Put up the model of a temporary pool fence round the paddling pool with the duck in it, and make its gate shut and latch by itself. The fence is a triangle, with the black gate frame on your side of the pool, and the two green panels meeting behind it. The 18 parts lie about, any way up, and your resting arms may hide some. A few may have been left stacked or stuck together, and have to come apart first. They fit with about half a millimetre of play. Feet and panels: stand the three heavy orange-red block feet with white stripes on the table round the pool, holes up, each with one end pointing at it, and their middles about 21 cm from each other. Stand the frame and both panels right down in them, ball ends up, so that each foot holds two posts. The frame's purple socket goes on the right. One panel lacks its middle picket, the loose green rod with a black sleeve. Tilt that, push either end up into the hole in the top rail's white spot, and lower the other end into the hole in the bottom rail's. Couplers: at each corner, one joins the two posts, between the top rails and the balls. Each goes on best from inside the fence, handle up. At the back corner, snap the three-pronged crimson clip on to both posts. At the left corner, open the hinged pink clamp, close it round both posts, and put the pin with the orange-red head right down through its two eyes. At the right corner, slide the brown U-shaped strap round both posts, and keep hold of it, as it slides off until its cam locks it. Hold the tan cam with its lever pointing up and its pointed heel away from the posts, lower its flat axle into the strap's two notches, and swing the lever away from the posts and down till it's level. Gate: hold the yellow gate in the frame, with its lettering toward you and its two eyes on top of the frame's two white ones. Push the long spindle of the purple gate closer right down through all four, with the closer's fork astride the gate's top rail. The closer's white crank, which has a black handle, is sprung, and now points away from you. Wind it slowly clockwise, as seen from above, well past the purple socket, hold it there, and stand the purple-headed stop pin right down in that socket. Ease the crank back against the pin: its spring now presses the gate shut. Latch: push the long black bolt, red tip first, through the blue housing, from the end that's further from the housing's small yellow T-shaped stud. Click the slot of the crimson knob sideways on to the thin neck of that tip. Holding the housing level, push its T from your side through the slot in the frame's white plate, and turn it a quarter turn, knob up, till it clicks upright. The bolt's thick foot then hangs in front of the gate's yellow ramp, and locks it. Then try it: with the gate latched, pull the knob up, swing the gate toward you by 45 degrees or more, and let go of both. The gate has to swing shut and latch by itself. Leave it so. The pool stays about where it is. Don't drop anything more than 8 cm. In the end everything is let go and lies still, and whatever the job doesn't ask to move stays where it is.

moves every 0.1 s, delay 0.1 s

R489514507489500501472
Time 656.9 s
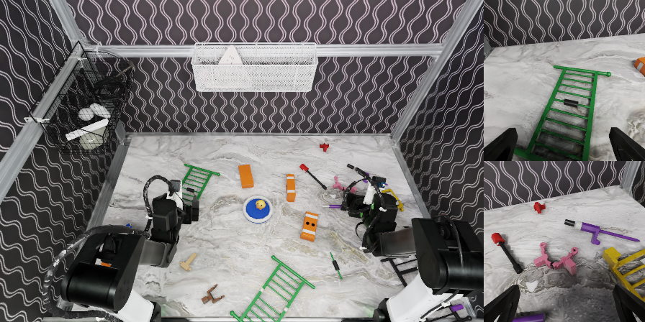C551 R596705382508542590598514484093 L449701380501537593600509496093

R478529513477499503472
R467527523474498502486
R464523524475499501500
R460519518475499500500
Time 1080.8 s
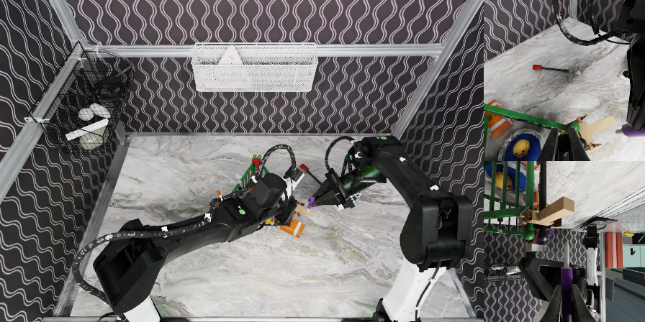C551 R544671352416550478525500403010 L536676362561552560569503428012

L499501498
L499501499
hold
L498501501
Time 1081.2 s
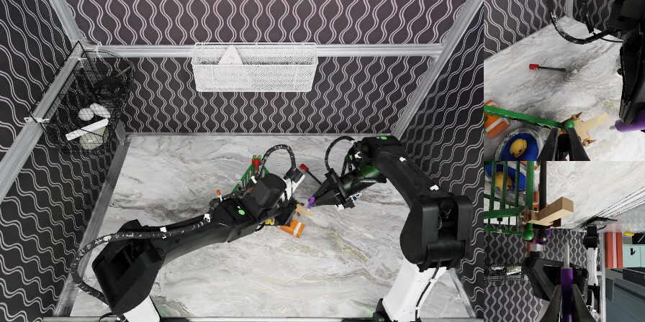C551 R544671352416550478525500403010 L536676361562553558568502426012

L498501502
L498501502
L498501502
L498501502
L498501502
L498501502
L498501500
L498501497
L498501495
L498501493
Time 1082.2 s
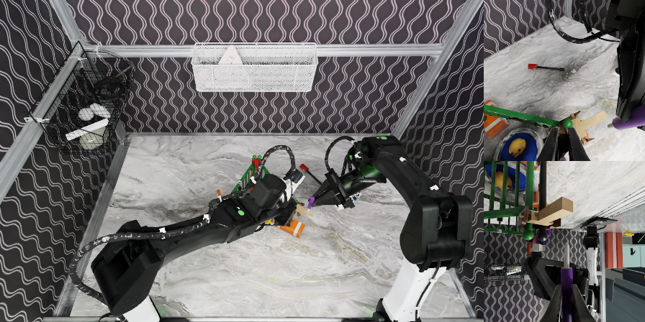C551 R544671352416550478525500403010 L536676360562553558567502426012

L497501492
L497501492
L496501493
L495501493
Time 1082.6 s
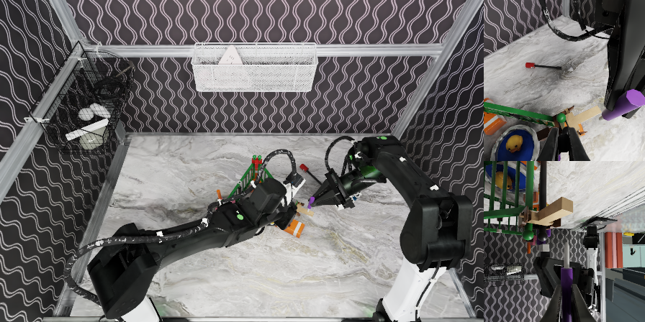C551 R544671352416550478525500403010 L536676357563552558567502426012

L494501494500497501490
L494501494500497501490
L493501495500497501490
L493501495
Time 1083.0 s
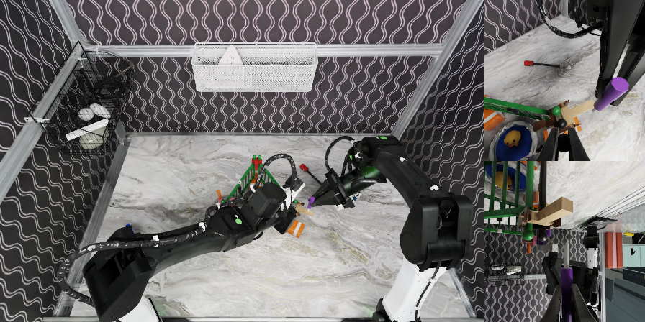C551 R544671352416550478525500403010 L535676354563553558567502426012

L492501495
L491501496
R500500500499501500491 L491501496
R500500499497501500491 L490501496
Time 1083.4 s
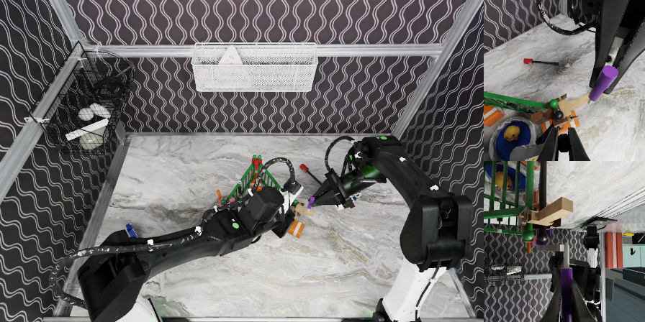C551 R544671352416550478525500403010 L534676351563553557567502425012

R495489507501502500490 L490501497
R490478515505502501491 L490501498
R478480517505500501490 L489501499500497501490
R471489514503498502490 L488501501500497501490
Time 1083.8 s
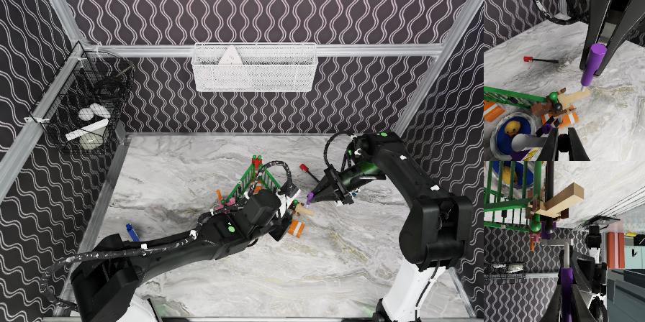C551 R542666355416551481525505403010 L532676349563552557567502425012

R475500509 L490501502500497501490
R478505508499498502491 L490501503500497501490
R481505509500499502491 L491501503500497501490
R480503508501498503491 L490501504500497501490
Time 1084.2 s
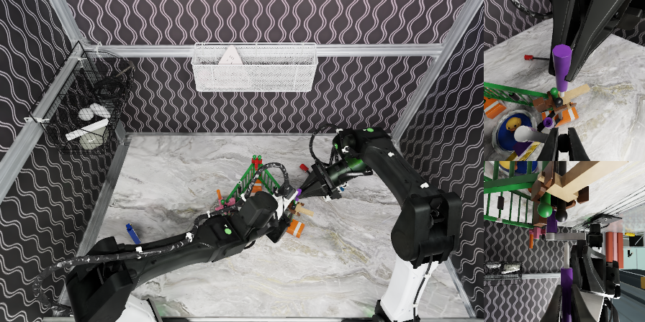C551 R534667356417551476529502404010 L530676348563552557567501425012

R481503507502498503490 L491501504500497501490
R487501507502499503491 L492501505500497501490
R491502506502500503491 L493501505500497501490
R494503505501500503491 L494501506500497501490
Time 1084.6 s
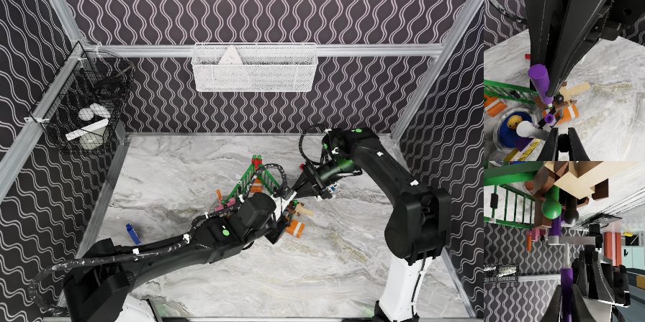C551 R530669357418551474531502405010 L529676348563552557567501425012

R494506503 L494501506500497501490
R494508502499500502491 L494501506500497501490
R493509500 L495501505500497501490
R494509500 L496501503
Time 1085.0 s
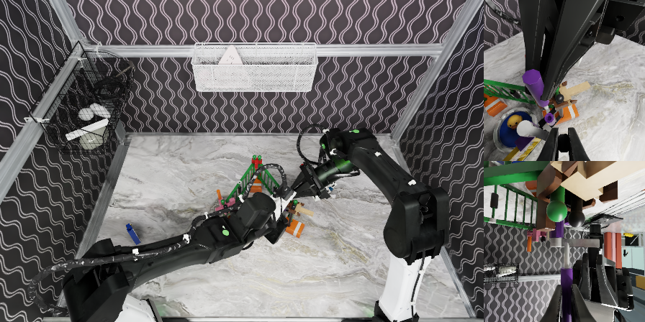C551 R529669357418551474532502405010 L529676348563552557567501426012

R496507501 L496501503
R497504502 L497501503
R498502502 L497501503
R498502502 L497501503
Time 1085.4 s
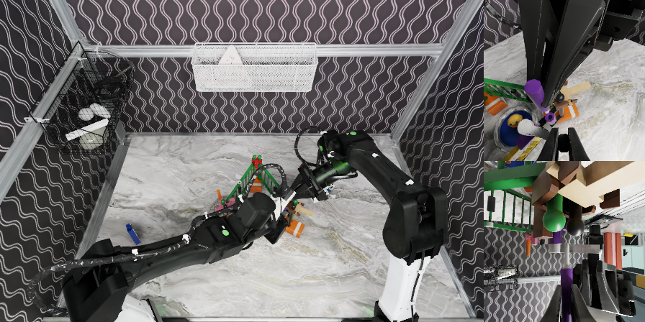C551 R528671357418551473532501405010 L529676348563553558567501426012

R498502501 L498501502
R499502501 L498501502
L498501502
L499501502
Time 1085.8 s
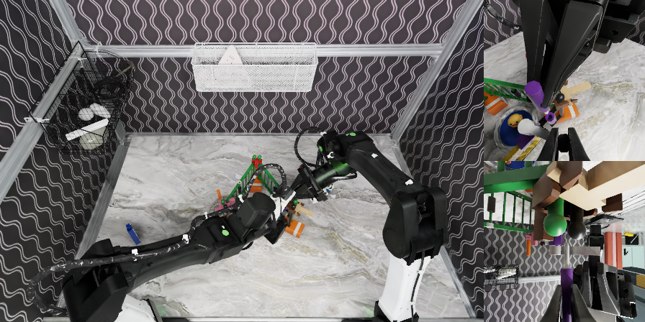C551 R528672357418550473532501405010 L529676348562553558567501426012

L499501502
L499501502
L499501502
L499501502
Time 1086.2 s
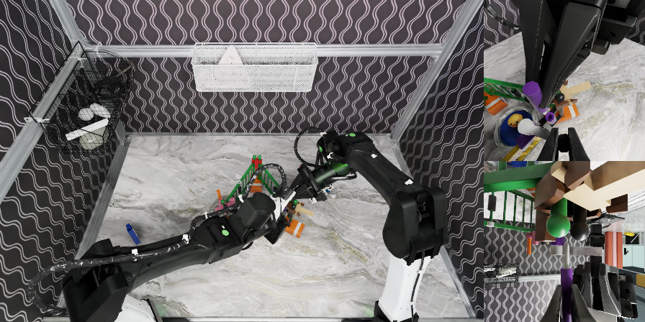C551 R528672357417549473531502405010 L529676348562553558567501426012

L499501502
L499501502
L499501502
R501502500 L499501502
R501505500501500498491
R501507499
R501507498
R501506497
R501504497
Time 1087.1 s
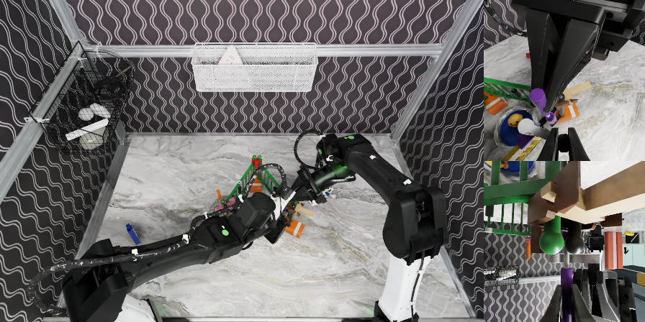C551 R528675356417549473531500405010 L529676348562553558567501426012

R500500498503500498491
R499499499503499498491
R500500501503499498490
R502500503503500498491
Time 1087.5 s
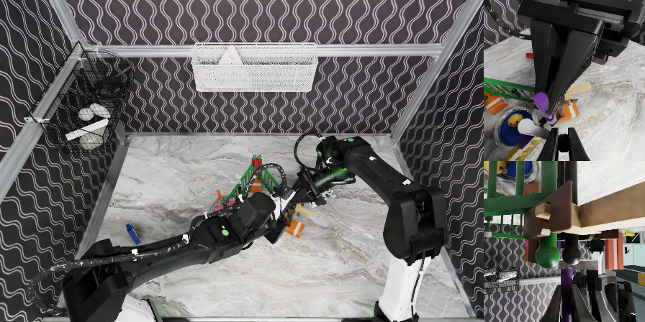C551 R528676356417549473531500405010 L529676348562553558567501426012

R503501502503500498491
R504502502503500498491
R502503500503499498491
R500504498502499498490
R500503499502499498491
R500502499502499498491
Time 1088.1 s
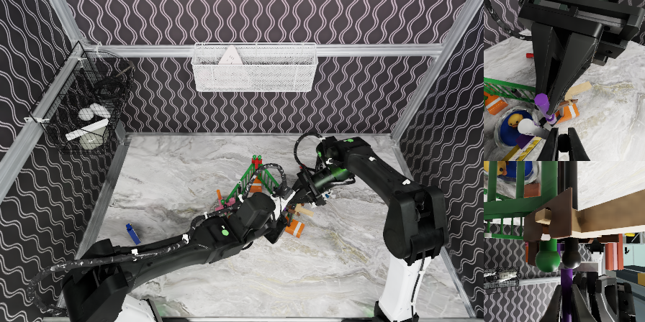C551 R528676356417549473531500405010 L529676348562553558567501426012

R500501499502499498491
R501501499502499498491
R501504500503499498491
R501507501503500498491
R501510502503500498491
R501507502503500498490
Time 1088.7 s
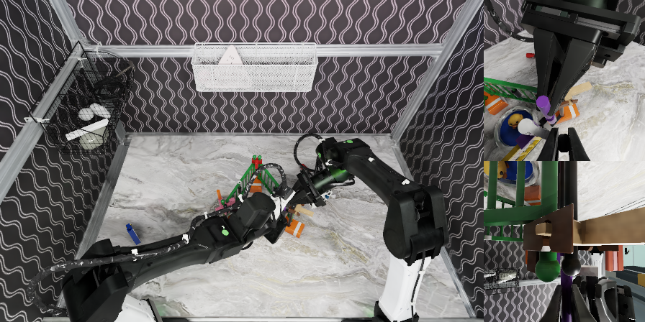C551 R528678356417549473531500405010 L529676348562553558568501426012

R501506501
R502507500501500498490
R502508500
R502505500
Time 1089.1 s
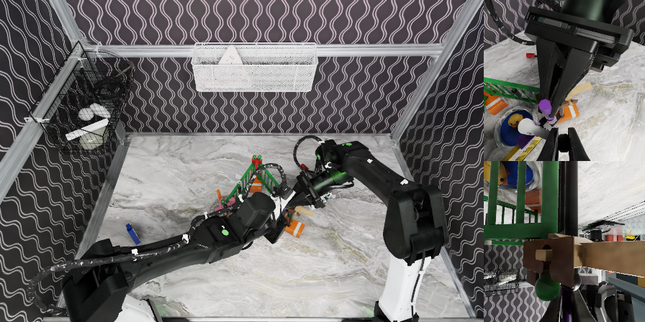C551 R528680356417549474531501405010 L529676348562553558568501426012

R502504500
R502503500
R502502500
R502502500
R502503500
R502503500
R502502500
R502502500
R502502500
R501502500
hold
R500500500500500499515
R500498500500500499515
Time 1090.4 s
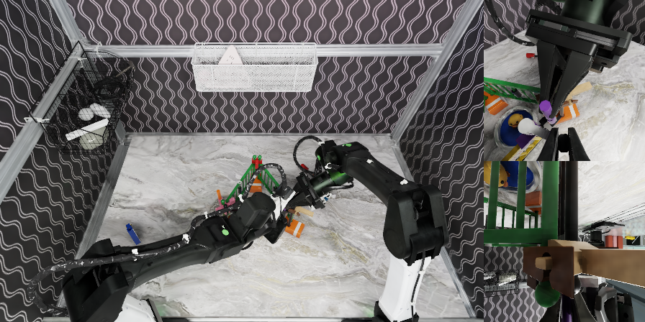C551 R528681356417550474531501405011 L529676348562553558568501426012

R500498500500500500512
R498495500
R497494500
R497493500
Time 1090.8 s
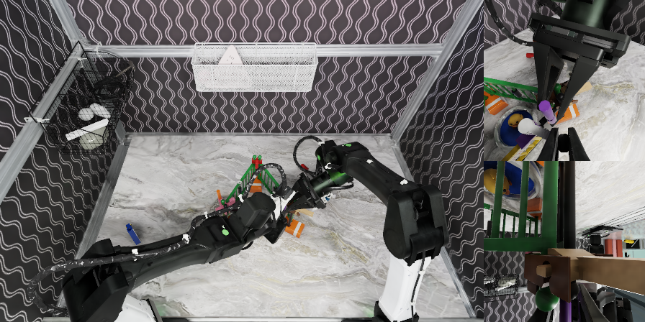C551 R529682356419553474531500405023 L529676348562553558568501426012

R497493500
R497493500
R497494500
R497494500
R498494500
R498495500
R499496500
R499497500
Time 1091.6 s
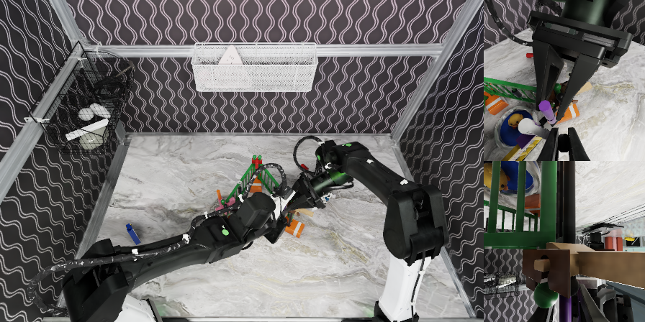C551 R528681356418551474531500405023 L529676348562553558568501426012

hold
R509494499499499499500
R519489497498499499500
R526486500
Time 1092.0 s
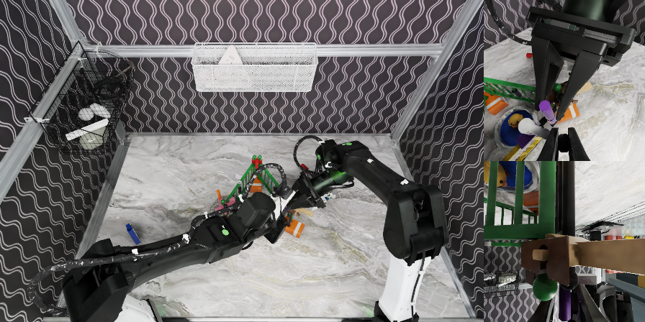C551 R529679356418550473531500405023 L529676348562553558568501426012

R530489502497499498500
R527492505498499498500 L502500500
R522499506498499498500 L503500499
R518505505498499498500 L504500499
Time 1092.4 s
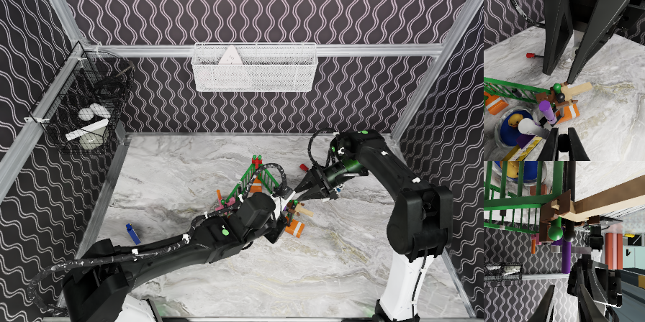C551 R537671359416549476529503404023 L529676348562553558568501426012

R513508503498498497500 L504500499
R509510502498498497500 L505500500
R506512500497498497500 L506500500
R505513498496498496500 L507500501
